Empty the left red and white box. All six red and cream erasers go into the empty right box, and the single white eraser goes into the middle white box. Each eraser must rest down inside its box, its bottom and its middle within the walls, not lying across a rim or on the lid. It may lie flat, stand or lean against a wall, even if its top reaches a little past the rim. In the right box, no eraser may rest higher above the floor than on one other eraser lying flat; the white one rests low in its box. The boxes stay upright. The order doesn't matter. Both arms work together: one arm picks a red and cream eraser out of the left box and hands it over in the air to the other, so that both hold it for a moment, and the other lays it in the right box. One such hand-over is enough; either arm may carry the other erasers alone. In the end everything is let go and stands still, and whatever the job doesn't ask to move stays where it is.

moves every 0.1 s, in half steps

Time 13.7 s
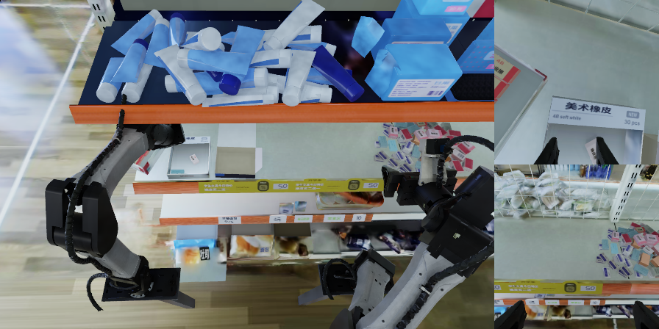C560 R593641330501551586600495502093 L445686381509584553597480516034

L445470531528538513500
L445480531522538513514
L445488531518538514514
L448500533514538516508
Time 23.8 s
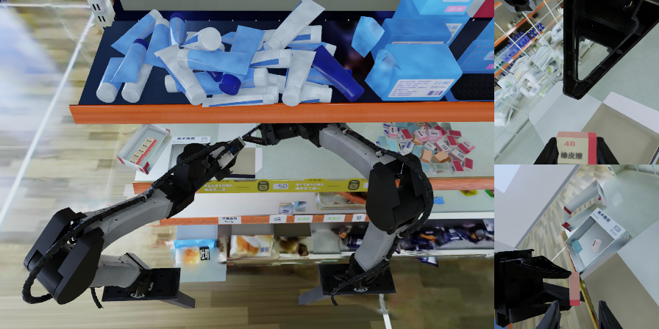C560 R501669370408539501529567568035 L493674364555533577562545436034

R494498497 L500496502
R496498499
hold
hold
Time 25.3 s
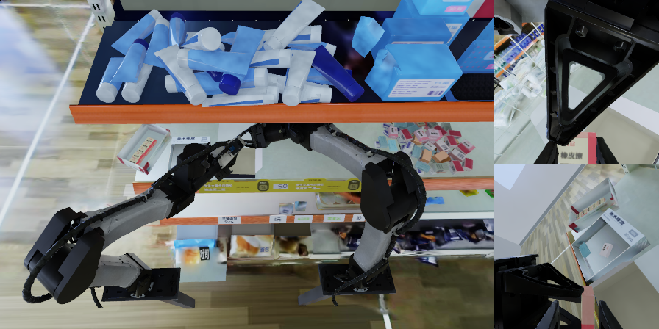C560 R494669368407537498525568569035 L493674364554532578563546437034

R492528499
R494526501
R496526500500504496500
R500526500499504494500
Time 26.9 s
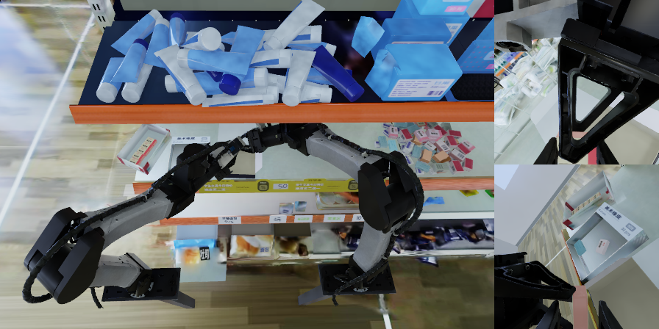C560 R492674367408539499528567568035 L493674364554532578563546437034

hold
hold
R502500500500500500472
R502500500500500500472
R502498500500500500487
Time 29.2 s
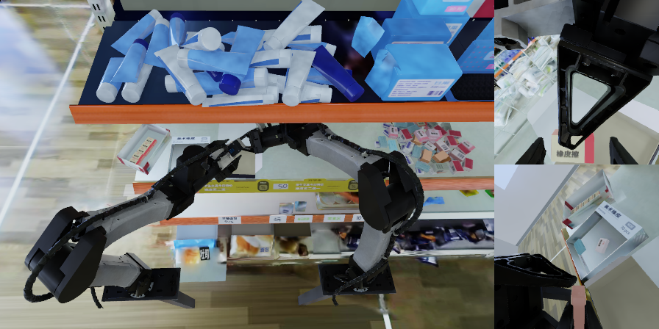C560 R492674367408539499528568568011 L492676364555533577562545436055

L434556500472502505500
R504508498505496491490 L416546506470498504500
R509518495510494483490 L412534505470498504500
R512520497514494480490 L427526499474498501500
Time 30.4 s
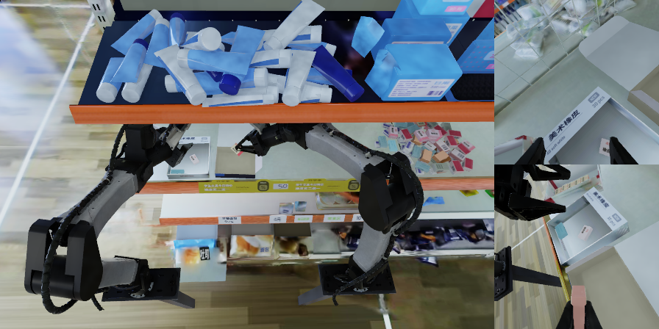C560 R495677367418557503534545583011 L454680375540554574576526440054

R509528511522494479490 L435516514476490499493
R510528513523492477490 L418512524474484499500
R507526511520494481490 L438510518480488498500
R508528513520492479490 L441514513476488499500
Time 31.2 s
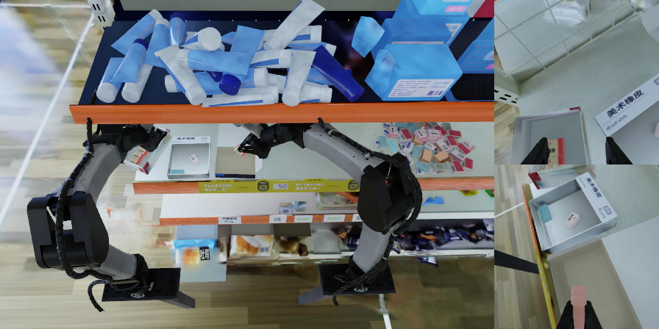C560 R498680368427568509532521592011 L432681385527568569586515451049

R514534516525490473490 L440530507466480500500
R514536514525488473490 L446540503462478503500
R514536514527488471490 L452548500460474503500
R512532513521490475490 L460540499466478502500
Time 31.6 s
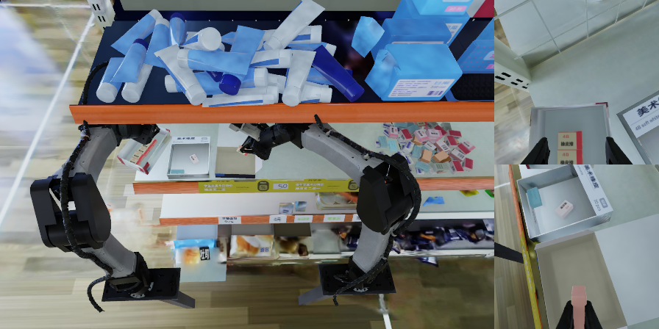C560 R499682369434574514528507596011 L425685390520577561590511458049

R510530513521490475490 L469548494468478502500
R510528515519490477490 L478550487468482502500
R508528513519492477490 L483550492470482502500
R507526511516494482490 L487540492474486501500
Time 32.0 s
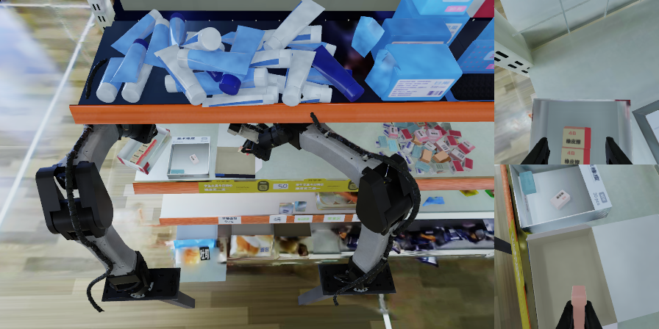C560 R500683369439577518523496597011 L422691390514584553593508464049

R505526511512494484490 L491532491480488500500
R505524511510496485490 L493526493482492500500
R505524509510496487490 L496526497484494502500
R503524510510496487490 L496526499484494502500
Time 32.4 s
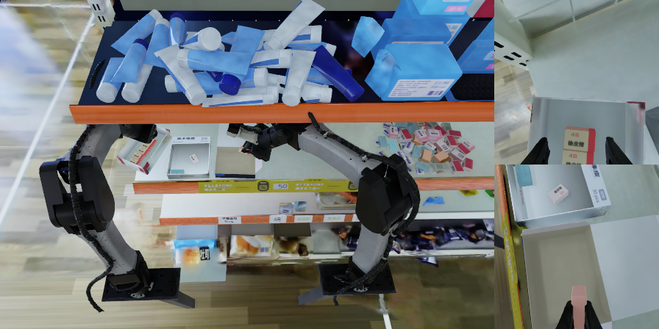C560 R500684370442579520521490597011 L421694391511586549594507466049

R503522508510496487490 L498528498484494500500
R505522509510496487490 L496526499484494500500
R505522507507496489490 L496522497486494500500
R503522508505498491490 L497518492488496499500
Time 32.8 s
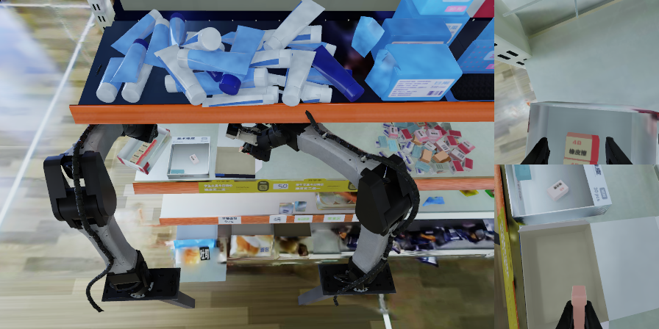C560 R500684370443579522518486597011 L421696392509588547594507468049

R503520508503500492490 L499514488490496499500
R503520508503500494490 L501512490490498499500
R503520506503500494490 L501510490490498499500
R500520504 L501510490492498499500
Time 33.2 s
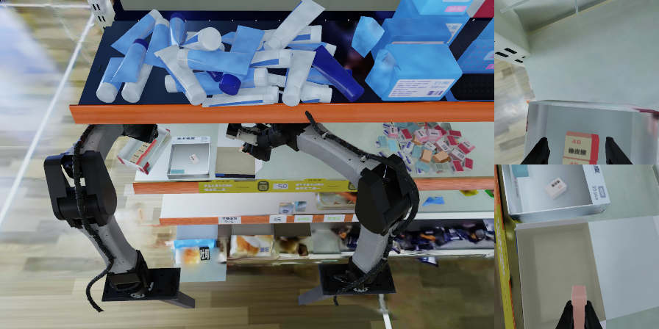C560 R500685371445580523518484597011 L421696392509589545595507468049

R500518502 L499510492492498499500
R502514500 L499508492
R502508500 L500506496
R502504500
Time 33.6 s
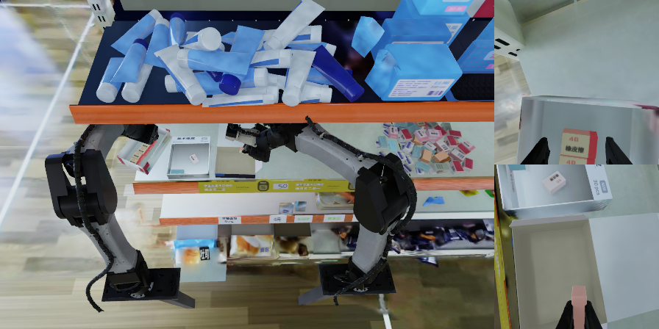C560 R500687371446581524518484597011 L421698390509590542595505469049

hold
hold
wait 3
R507516491489496489490 L500504502
R512530482481490478490 L500508504502502500500
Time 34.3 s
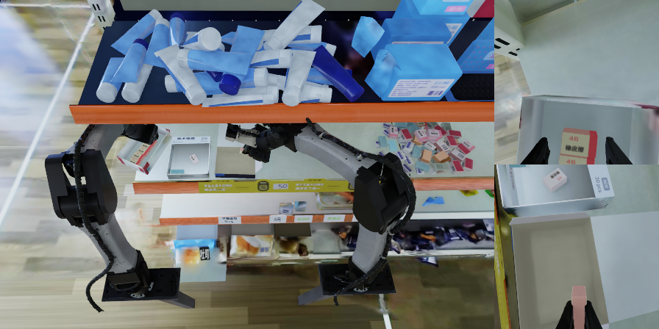C560 R501689371448582521517485598011 L421698390509590542595505469049

R508538487476486473490 L502512502
R505532493478486470490 L502518502500504500500
R503526496481486474490 L502520498
R505522493483488476490 L503524496
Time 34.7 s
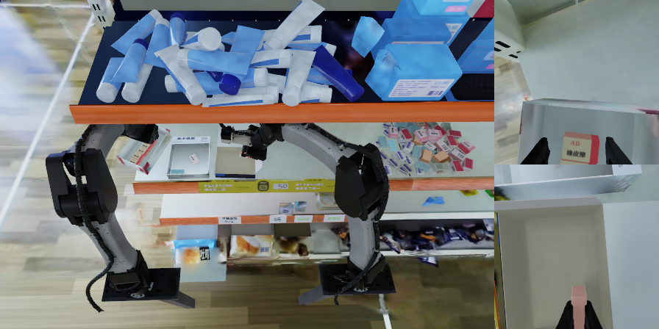C560 R500695372457590510509493599011 L421698391509590543595505469049

R509520489485488480490 L503524494
R508510487488492485490 L503520492
R507506489490494487490 L503522492
R503502492493494489490 L503522492496504500500
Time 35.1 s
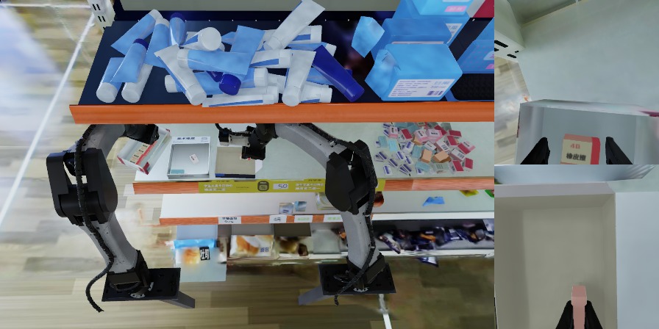C560 R500698373463593504505497600011 L421699392509590543595505469049

R500502496493496491490 L503522492496506500500
R500502498495496493490 L503524490496506500500
R498500498497498494490 L503522490496506500500
R500496498 L503520490496504499500
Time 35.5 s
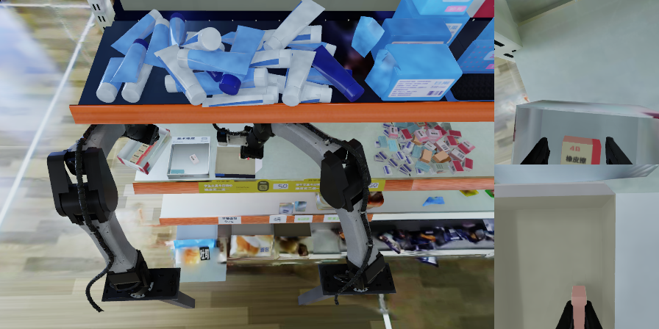C560 R499700373465594503504498600011 L421700391509590543595505468049

R500494496 L503518490
R500492496 L503518490
R501492496 L503516490
R500492496 L503514490
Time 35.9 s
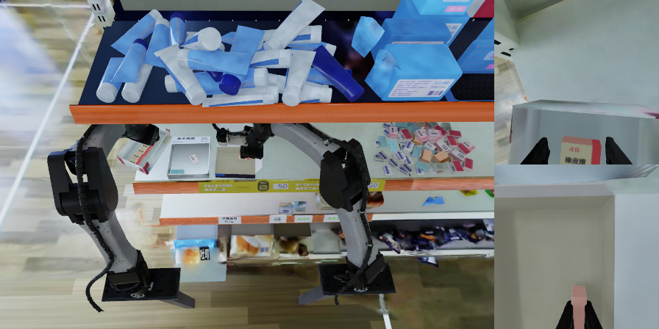C560 R499700374465594503504498600011 L421701391509590542595505468049

R501492494 L503512492
R501494494 L503508494
R501498494 L502504498
R502498498
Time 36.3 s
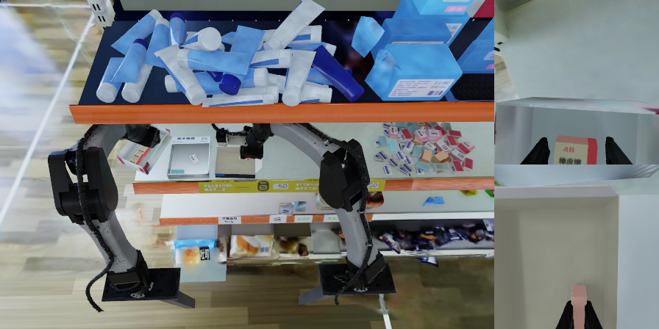C560 R499699373466594502504499600011 L421703390510591540594504466049

hold
hold
hold
hold
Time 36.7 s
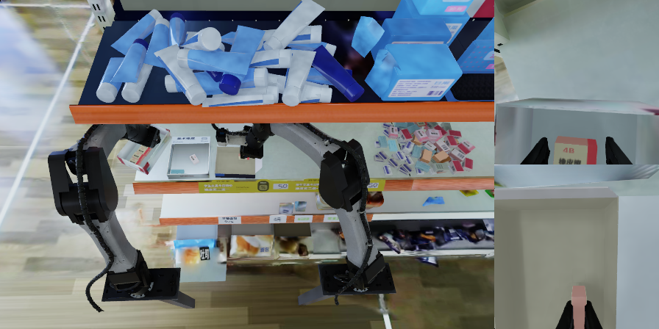C560 R499699373466594502504499600011 L422702390511591541594504466049

R500500500500500500517 L500500500500500502463
R500500500500500500517 L500500500500500500463
R500500500500500500514 L498500498500500500479
L498500498500500500478
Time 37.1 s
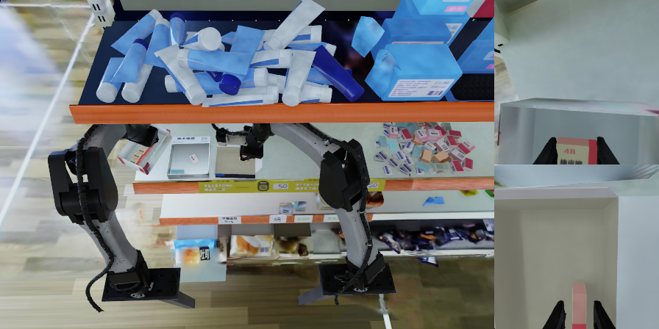C560 R499699373466594502504499600027 L422702390511591541594504466034

L500500498500500500478
hold
R491486509509502509500 L502490502
R484472518517504520500 L505480505502500500490
R484456516522508528500 L504460514510498499490
R485430512526510535500 L502440520518494498490
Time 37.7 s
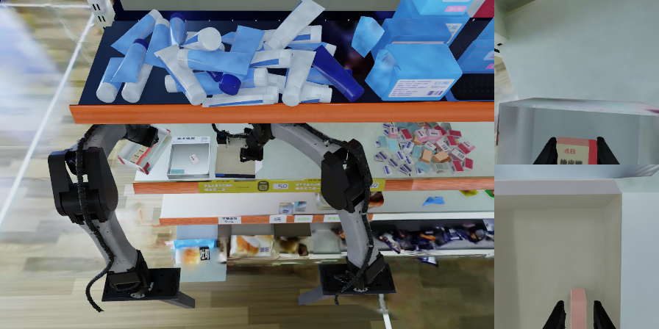C560 R499701373463593506504496600027 L422703390511591541594504466034

R490408501527510539500 L505418524530488496490
R496400497527510541500 L507394527542484495490
R510406487523510539500 L518386518545480492490
R524414481519510538500 L527390509541478491490
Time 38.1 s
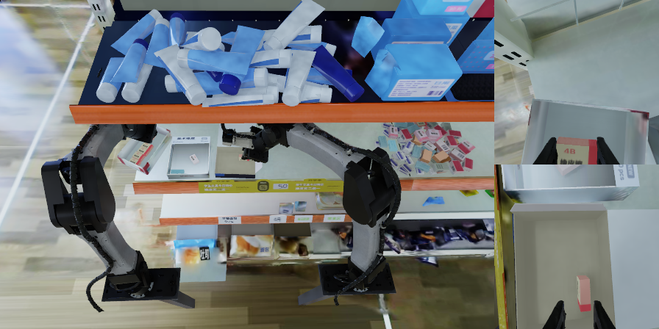C560 R501691369451586516509486599027 L423693391510584554596506473034

R541422475514510535500 L542404501535474490490
R551426472512508533500 L550414496531472488490
R536440479509506527500 L538434497525476491490
R539452477507504523500 L542442495521476491490
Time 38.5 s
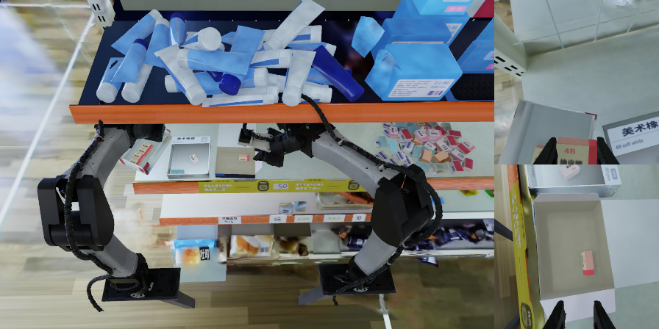C560 R509683365444580522514483597027 L432685389509577563598504481034

R547462472507502521500 L549448490519476492490
R552472467504500520500 L551454488517478492490
R558472465504500516500 L559452487519482492490
R558474463501496512500 L557454489519480492490
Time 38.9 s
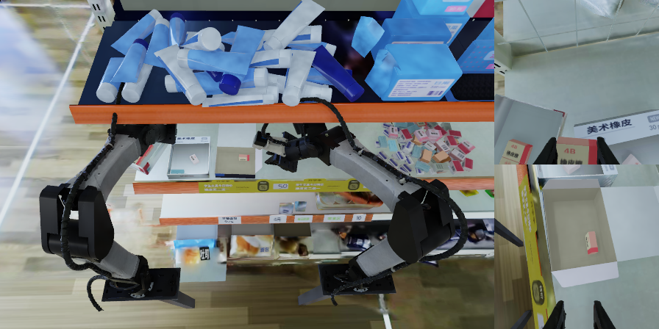C560 R519682360440577523518484597027 L443683386508575566599501486034

R567484455499496508500 L565458486517482492490
R548488464499496506500 L543460493515484492490
R549492460497496504500 L541462491513484492490
R553494459495494505500 L547464488511482493490
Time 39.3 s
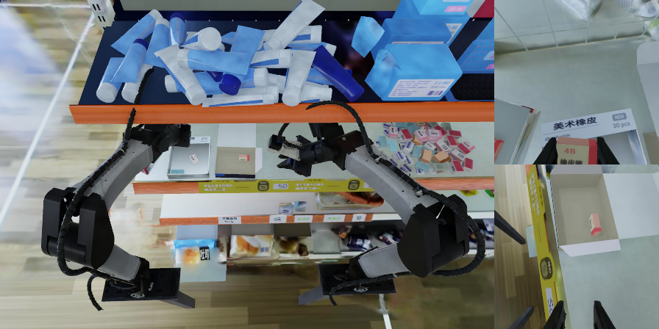C560 R528681356440577523518485597027 L453682383508573567599499489034

R571498453492496503500 L566466482511484493490
R551494459494496503500 L551468486511486493490
R543494458494494503500 L543472487507484495490
R545496460492494503500 L545476486504482498490
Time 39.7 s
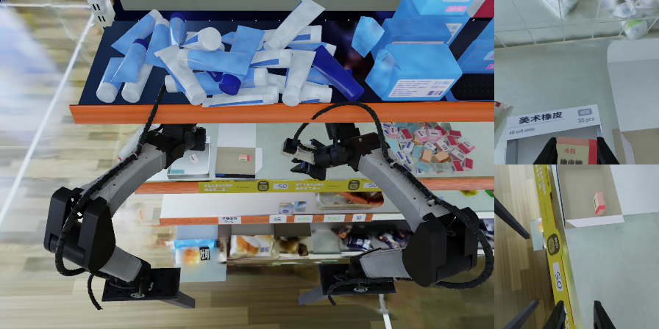C560 R537680353441578521518488598027 L464681380509573568599497490034

R560498460492496503500 L558478483502482498490
R562496462494496503500 L574482483498484500490
R556496461494496503500 L569490485496480502490
R540496465497494504500 L549494490494480503490
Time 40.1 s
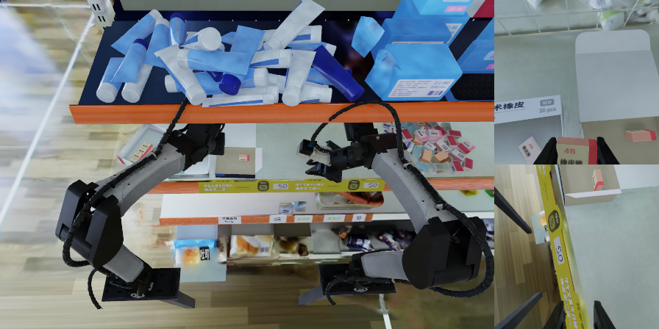C560 R548680351443580520520490598027 L478682376508575565600497492034

R521496471497494504500 L540504485489478507490
R503494475499494506500 L533508486485478510490
R497492478499496506500 L527508487487482510490
R496492482501498508500 L517514488485484510490
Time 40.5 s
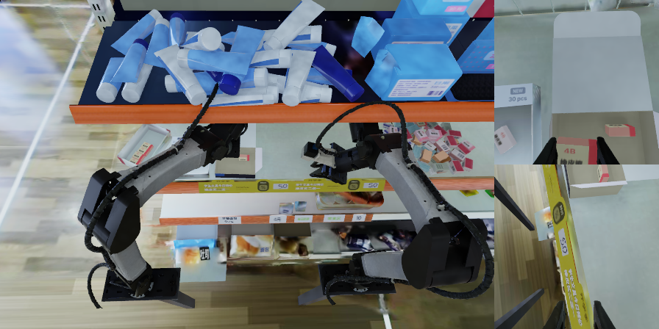C560 R550681350443580518518491598027 L486686373502581558600500496034

R496492484501498508500 L505514491485484512490
R496492486501498508500 L504510500487486510490
R497494490 L504504498491488509490
R497498492 L500502498493490507490
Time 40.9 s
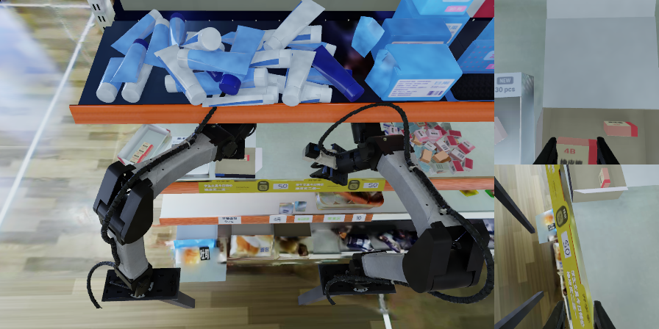C560 R550680348441578518517491598027 L488690372497586551600504500034

R499500494 L498500502495490507490
L501500506497492506490
L501502506497492506490
L503502506497494504490
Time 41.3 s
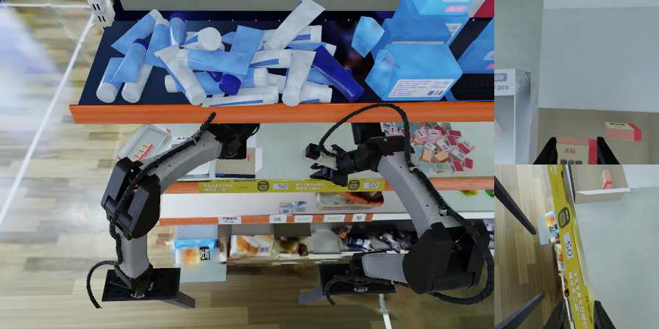C560 R549680348440578517517491598027 L489692373494588547600506502034

L503500506497494504490
L500494504498494502490
L500490504
L498486502
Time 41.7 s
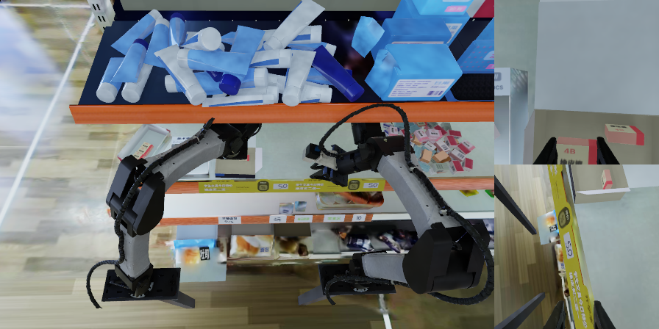C560 R549680348440578517517491598027 L489694373492589545600507502034

L499486504
L500486504
L500486504
L499488504
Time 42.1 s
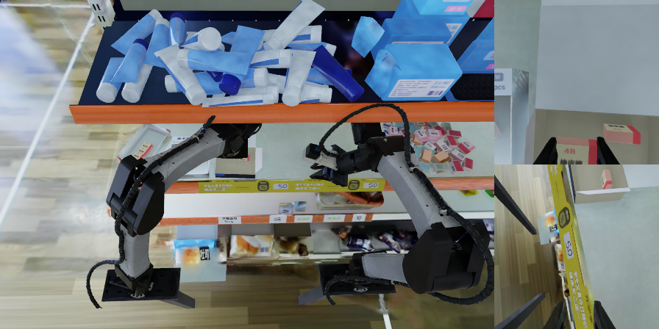C560 R550680348440578517517491598027 L489692373493589546600507503034

L498494502
hold
hold
hold
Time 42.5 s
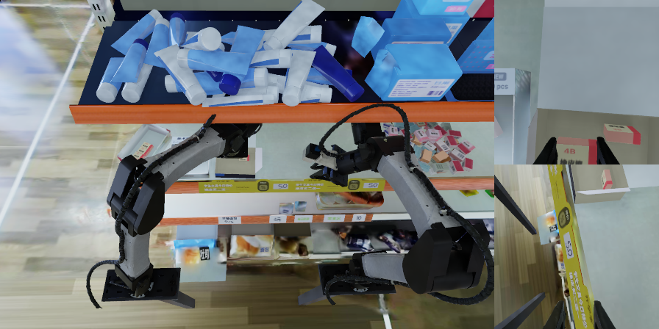C560 R550680348440578517517491598027 L489692373492589546600507504034

hold
hold
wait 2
L501510508
L500520514500504498490
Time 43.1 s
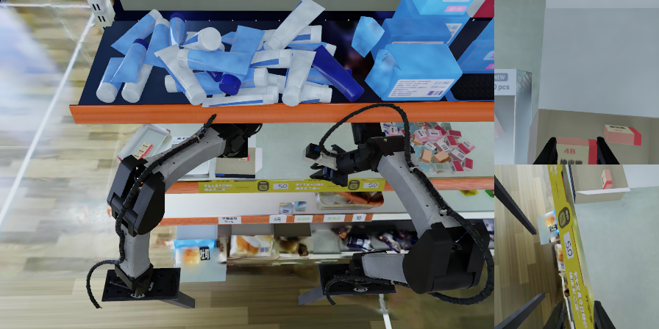C560 R550680348440578517517491598027 L489692374491588546600508504034

L498530516
L496534515
L493538509496504500490
L491536507494502501490
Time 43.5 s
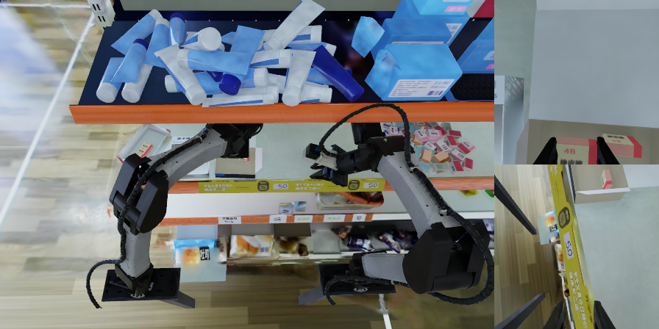C560 R550680348440578517517491598027 L490695375492588547600507503034

L490532503494502501490
L490530501494502501490
L490530499494502499490
L485532496492502501490
